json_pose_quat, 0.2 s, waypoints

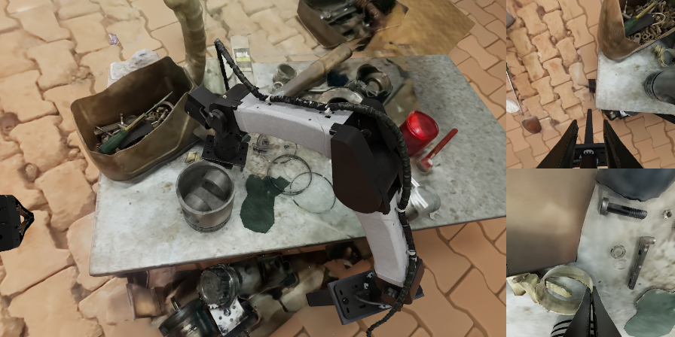R 375 -43 18, 5 4 -100, -39 -92 -6, 4. L 244 299 215, 41 -2 -91, -4 -100 0, 35. Camera 53 46 623, 43 -24 -87, -27 -96 13
{"right": {"position": [0.375, -0.043, 0.018], "rotation": [0.024, -0.980, 0.198, -0.023], "gripper": 0.004}, "left": {"position": [0.244, 0.299, 0.215], "rotation": [0.005, 0.977, -0.017, 0.212], "gripper": 0.035}}

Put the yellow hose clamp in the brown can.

{"right": {"position": [0.376, -0.042, 0.019], "gripper": 0.000}, "left": {"gripper": 0.037}}
